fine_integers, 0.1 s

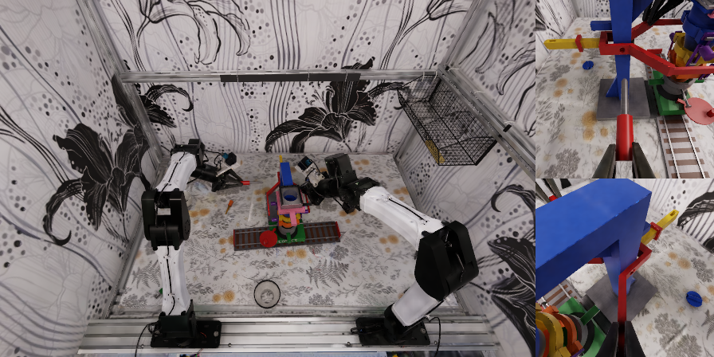R 403 -63 201, 50 57 -65, 75 -66 1, 7. L 443 160 189, 4 -86 -50, -100 -4 0, 15. Camera -129 58 897, 64 0 -77, -1 -100 -1
40315,-6275,20119,-23427,-10714,-10877,736,44278,16027,18862,16261,-15615,9376,1450

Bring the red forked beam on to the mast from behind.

40313,-6272,20122,-23404,-10724,-10870,0,44298,14598,18777,16295,-15513,9546,0
